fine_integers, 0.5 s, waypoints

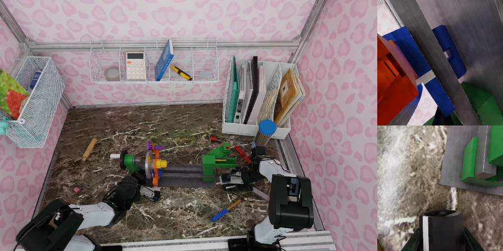R 249 -249 24, 5 55 -83, 99 7 10, 46. L 312 138 59, 85 -22 -47, -31 51 -80, 0. Camera -88 -45 979, 57 -3 -82, -5 -100 0
24879,-24923,2368,-18180,-20146,-6496,4593,31188,13767,5894,-9359,19678,-8386,0

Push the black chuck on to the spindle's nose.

24863,-24906,2370,-18177,-20139,-6496,216,30176,13260,6279,-8447,20776,-9923,0
